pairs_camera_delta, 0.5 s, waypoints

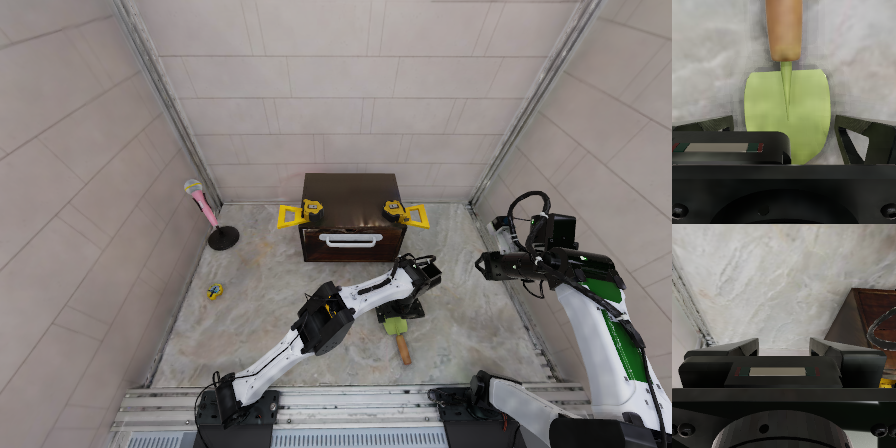R 399 105 649, -6 13 99, -100 6 -7, 47. L 188 296 780, 2 70 72, -99 10 -7, 91. Camera 811, 0 -64 -77

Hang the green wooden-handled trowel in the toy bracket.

R: position x=+0 y=+0 z=+0 rotation rx=+0.0 ry=+0.1 rz=+0.0 grip=+1 | L: position x=-1 y=+7 z=+5 rotation rx=-0.5 ry=-0.9 rz=+0.3 grip=-3
